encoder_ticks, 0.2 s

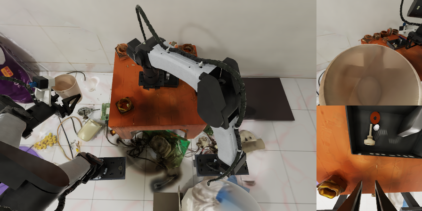R joints 41 128 108 -69 2 43, 333 31 71, 3 -1 -100, -4 -100 1, 29. L joints 51 77 39 -30 65 63, 274 343 153, 80 -45 -40, -47 -88 3, 70. Camera 21 24 641, 37 -3 -93, -3 -100 2
2513,3504,3277,1259,2068,2537,29,2624,2919,2494,1708,2783,2765,70

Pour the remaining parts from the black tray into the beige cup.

2390,3447,3203,1290,2039,2427,30,2624,2919,2494,1708,2783,2765,45
